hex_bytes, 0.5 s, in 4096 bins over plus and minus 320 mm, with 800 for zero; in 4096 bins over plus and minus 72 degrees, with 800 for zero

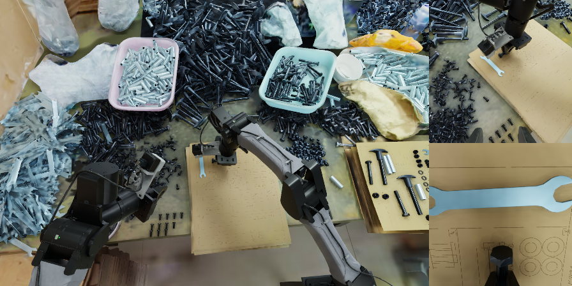R 15 841 390, -23 97 0, -6 -1 100, 9. L -145 601 210, 44 68 59, 80 0 -60, 34. Camera 870, -1 88 48, 100 1 0

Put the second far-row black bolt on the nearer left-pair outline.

7FD7FB80D80E7FD801C74800800800800800800A13
